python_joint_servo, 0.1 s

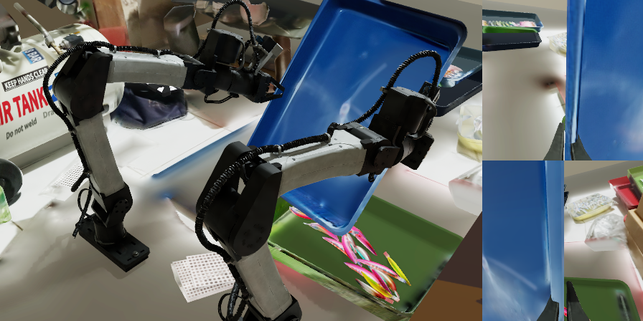R joints -11 71 62 -13 -22 5, 402 -243 314, 91 21 -35, 13 -97 -22, 6. L joints -11 83 63 -4 19 -5, 435 95 282, 80 -47 -36, -43 -88 20, 5. Camera -465 -600 850, 61 56 -56, 68 -74 0
right.servo_j([-0.198, 1.240, 1.076, -0.231, -0.389, 0.087])
right.gripper.move(0.006)
left.servo_j([-0.188, 1.441, 1.108, -0.062, 0.325, -0.084])
left.gripper.move(0.005)

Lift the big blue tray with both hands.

right.servo_j([-0.056, 1.313, 1.211, -0.387, -0.284, 0.119])
right.gripper.move(0.000)
left.servo_j([-0.075, 1.424, 1.178, -0.274, 0.410, -0.059])
left.gripper.move(0.000)
